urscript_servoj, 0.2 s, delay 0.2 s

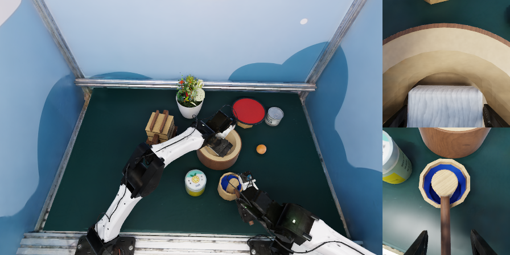R joints 55 40 33 -53 19 29, 152 -181 117, 53 19 -82, 35 -94 1, 51. L joints -45 137 116 -39 1 0, 410 -111 59, 34 -35 -87, -71 -70 0, 84. Camera -80 7 901, 56 1 -83, 3 -100 1
servoj([0.9562, 0.7058, 0.5700, -0.9192, 0.3295, 0.4980]) # right
rq_move(116) # right
servoj([-0.7826, 2.3869, 2.0309, -0.6884, 0.0191, 0.0059]) # left
rq_move(26) # left

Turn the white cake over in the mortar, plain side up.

servoj([0.8602, 0.8258, 0.4641, -0.6504, 0.2752, 0.3933]) # right
rq_move(119) # right
servoj([-0.7674, 2.3329, 2.0725, -0.7578, 0.0436, 0.0093]) # left
rq_move(22) # left
